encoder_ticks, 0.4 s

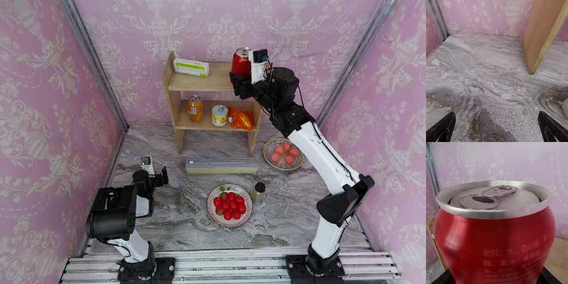R joints 30 106 121 -12 1 0, 481 -33 515, 88 48 5, 48 -88 0, 66. L joints 6 94 20 53 4 -2, 385 333 81, 93 3 -36, 5 -100 5, 94. Camera -135 73 885, 65 -1 -76, -2 -100 0
2394,3249,3424,1908,2063,2051,66,2112,3120,2271,2655,2093,2027,94

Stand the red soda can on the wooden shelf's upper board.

2392,3405,3584,1906,2061,2053,55,2112,3120,2271,2655,2093,2027,94
